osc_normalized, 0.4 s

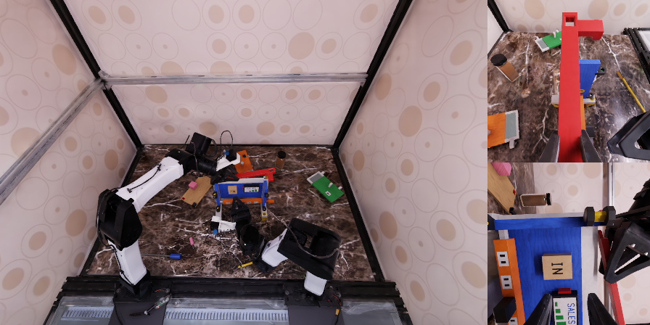R 279 -25 165, 95 30 2, -1 -5 100, 34. L 356 -22 232, 3 -84 -54, -100 -4 0, 20. Camera -121 -72 885, 64 2 -77, 2 -100 -1

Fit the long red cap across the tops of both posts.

[0.048, 0.016, -0.003, -0.002, -0.004, 0.004, 0.26, 0.000, 0.000, 0.000, -0.002, -0.005, -0.001, 1.00]
